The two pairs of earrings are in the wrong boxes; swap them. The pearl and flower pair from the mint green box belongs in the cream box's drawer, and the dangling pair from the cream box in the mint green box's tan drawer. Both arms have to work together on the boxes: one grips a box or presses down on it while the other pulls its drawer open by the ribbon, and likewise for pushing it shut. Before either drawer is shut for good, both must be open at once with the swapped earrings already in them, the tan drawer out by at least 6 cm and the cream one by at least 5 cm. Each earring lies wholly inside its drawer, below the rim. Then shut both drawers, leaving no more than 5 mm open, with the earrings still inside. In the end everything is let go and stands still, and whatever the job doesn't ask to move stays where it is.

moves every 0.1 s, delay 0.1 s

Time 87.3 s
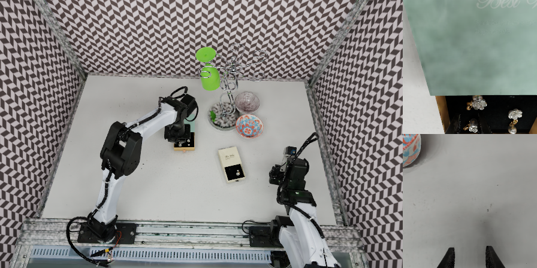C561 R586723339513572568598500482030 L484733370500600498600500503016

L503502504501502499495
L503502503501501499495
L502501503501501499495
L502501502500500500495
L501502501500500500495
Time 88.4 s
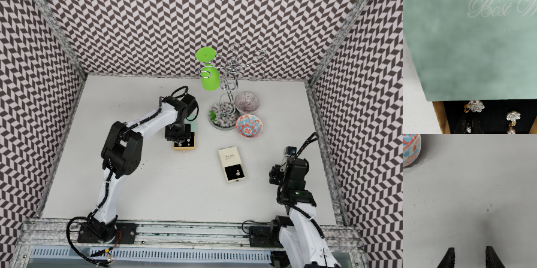C561 R586723339513572568598500482030 L484734371500600499600500501006

hold
L499480499504500497500
L498459498508500495500
L505448494508499494500
L512438492508499494500
L523443485506497493500
L532451477503496493500
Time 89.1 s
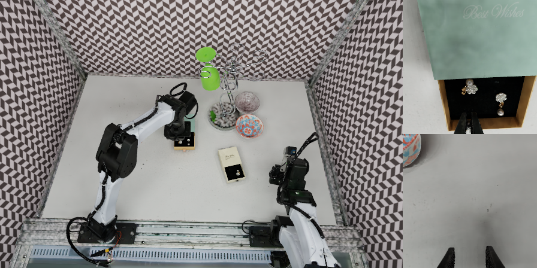C561 R586723339513572568598500482030 L487725371505600506600495501006

L536458471501494493500
L525464477500494494500
L525472478499493495500
L526479477498492495500
L532485474497491496500
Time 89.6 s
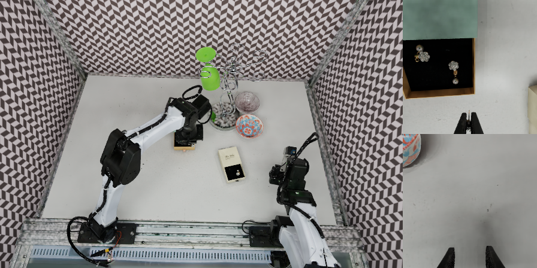C561 R586723339513572568598500482030 L499721364508599506600491503006

L528488476497493497500
L530490476497493496500
L529491475497492496500
L534489474498491495500
L530487480499492495500
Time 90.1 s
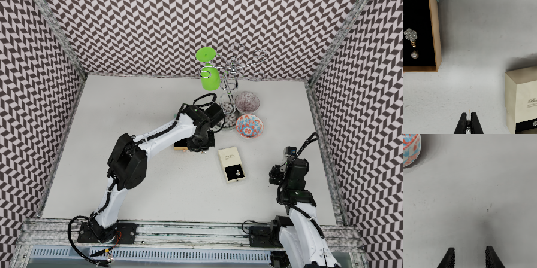C561 R586723339513572568598500482030 L512721354512599504599488510006

L532487480500492494500
L532488480499491494500
L537489478499491493500
L531489481499493494500
L531491479499493494500
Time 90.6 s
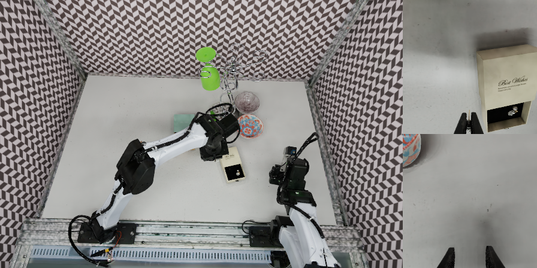C561 R586723339513572568598500482030 L524722347516599505597483515006

L532493480499492494500
L531493481499492495500
L530497481500494496500
L526500483500495497500
L516502489500496498500
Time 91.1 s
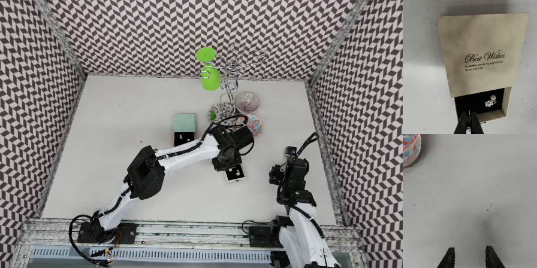C561 R586723339513572568598500482030 L536725338520598505596480520006

L509503495500496499500
L504502499500497500500
L501503499499497502500
L500504496499498503500
L500503494499498503500
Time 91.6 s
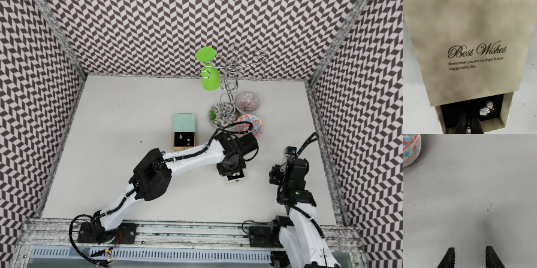C561 R586723339513572568598500482030 L539731337519598504596481522006

L500495495
L501490496
L501489497500499500514
L500490497500499500510
L499490496500499500505
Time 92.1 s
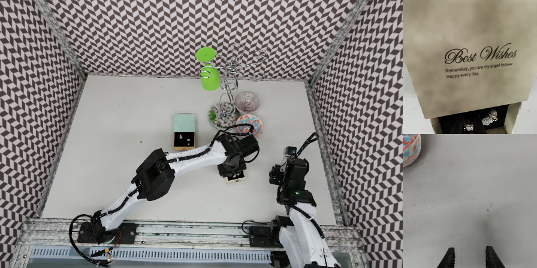C561 R586723339513572568598500482030 L540732337518598504596481522018

L498491496
L498491496
L498491497
L498492498
L500473500503500496500
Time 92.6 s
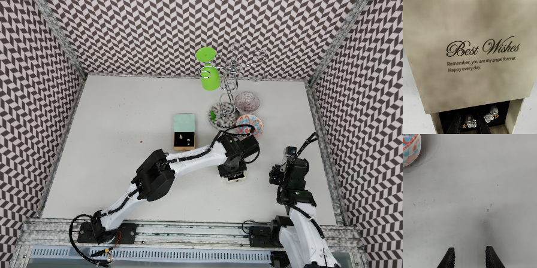C561 R586723339513572568598500482030 L539732336517598503596483523017

L502455502505500492500
L504448497506500490500
L504447492506500489500
L501468493504499493500
L497491497
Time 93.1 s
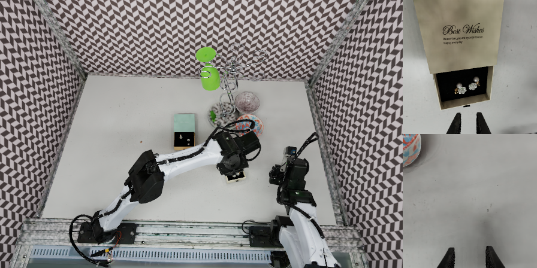C561 R586723339513572568598500482030 L540717333526596508594473522017

L496509502500499501500
L496514504499499502500
L499512505
L499515504499499502500
L499518504
L499520504499499503500
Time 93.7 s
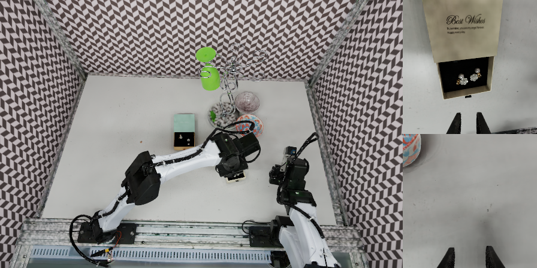C561 R586723339513572568598500482030 L539718332525597507594474522017

L499522504499499503500
L499519504499499503500
L499516505
L499512505
L500510505
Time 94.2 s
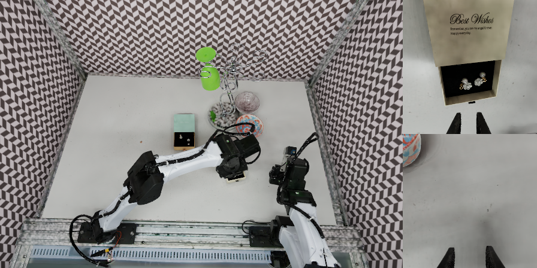C561 R586723339513572568598500482030 L539721332522597506594477523017

L500510505
L500510505
L500509504
L500508502
L500505502
L499503501
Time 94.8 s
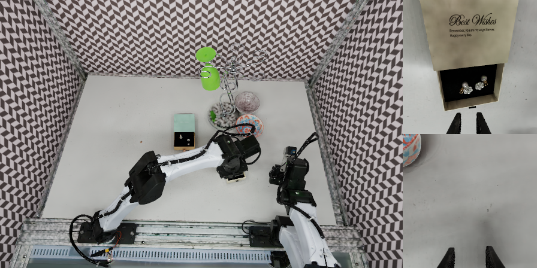C561 R586723339513572568598500482030 L540723333522597506595477523017

L498502501
L498502500
hold
hold
hold
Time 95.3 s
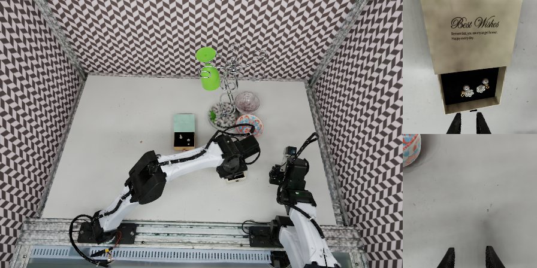C561 R586723339513572568598500482030 L539724333522597506595478524017

L499490503505507497495
L498481506510513494495
L497471511514519491495
L500455517518521486500
L504449522520523483500
L504454522521524484500
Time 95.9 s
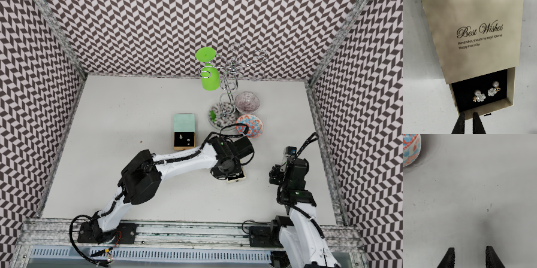C561 R586723339513572568598500482030 L535722335527596511596472504010

L504465521521524486500
L504473520521525488500
R490494495503497500500 L504475520521525488500
R480488491505494500500 L506472521521525487500
R470492483504492501500 L507469520521525486500
